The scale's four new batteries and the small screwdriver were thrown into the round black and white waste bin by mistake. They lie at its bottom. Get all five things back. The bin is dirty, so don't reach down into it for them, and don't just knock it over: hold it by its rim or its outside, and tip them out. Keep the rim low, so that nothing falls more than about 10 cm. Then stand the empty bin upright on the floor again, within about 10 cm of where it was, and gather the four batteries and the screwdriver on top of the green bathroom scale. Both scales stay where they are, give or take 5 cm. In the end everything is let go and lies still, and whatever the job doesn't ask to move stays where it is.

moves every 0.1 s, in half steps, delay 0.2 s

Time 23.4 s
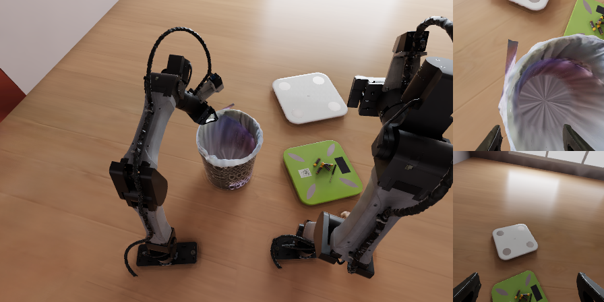C558 R578591349525529592596486478093 L483659388551581528558491419057

hold
hold
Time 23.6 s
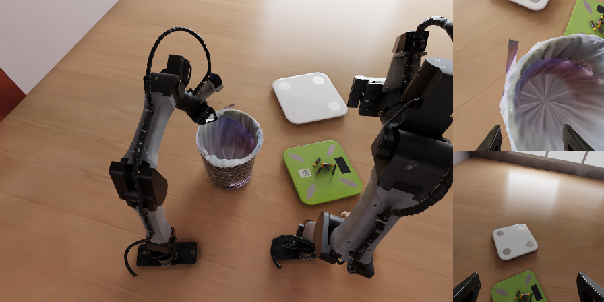C558 R578591349525529592596486478093 L483659388551581528558492419057

hold
hold
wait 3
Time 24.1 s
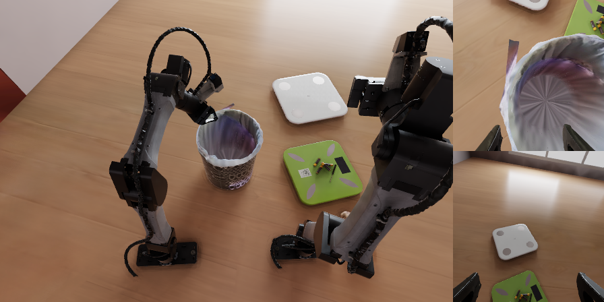C558 R578591349525529592596486478093 L483659388551581528558492419057

hold
hold
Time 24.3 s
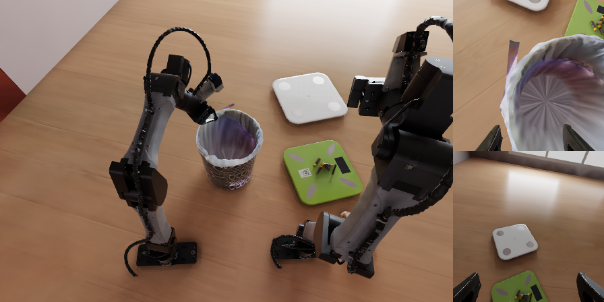C558 R578591349525529592596486478093 L483659388551581528558492419057

hold
hold
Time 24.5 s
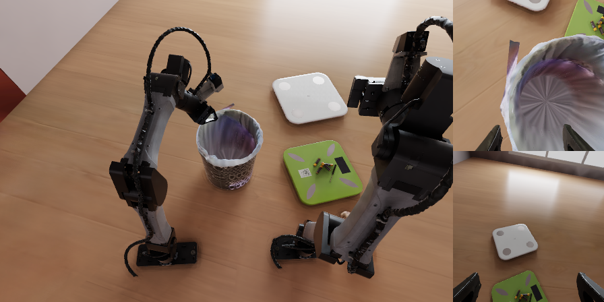C558 R578591349525529592596486478093 L483659388551581528558492419057

hold
hold
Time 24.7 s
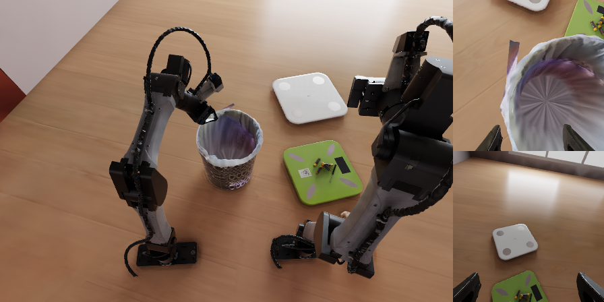C558 R578591349525529592596486478093 L483659388551581528558492419057

done
